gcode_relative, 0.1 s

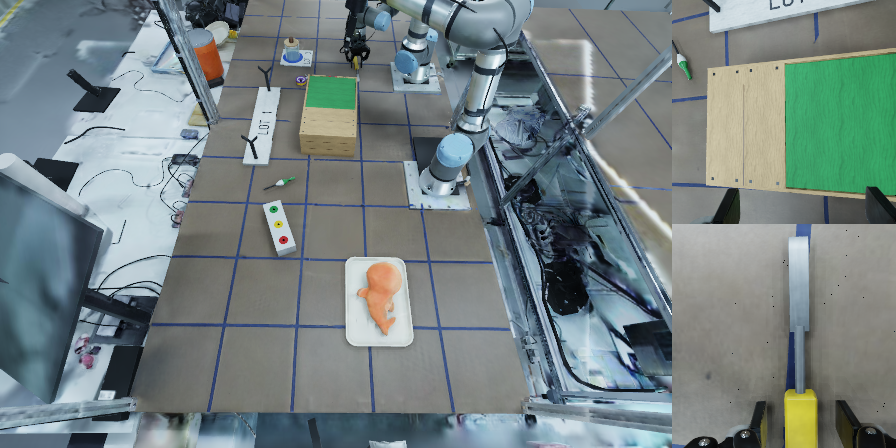R 321 -443 17, -5 -1 -100, 100 9 -5, 48. L 405 -38 357, 22 29 -93, -3 -95 -30, 85. Camera 455 1131 1014, -2 -48 -87, -100 -1 3

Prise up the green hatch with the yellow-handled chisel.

T1 G91 G1 X0.0 Y0.0 Z0.0 A0.0 B0.0 C0.0 S7.4
T2 G91 G1 X0.0 Y0.0 Z0.0 A0.0 B0.0 C0.0 S84.6
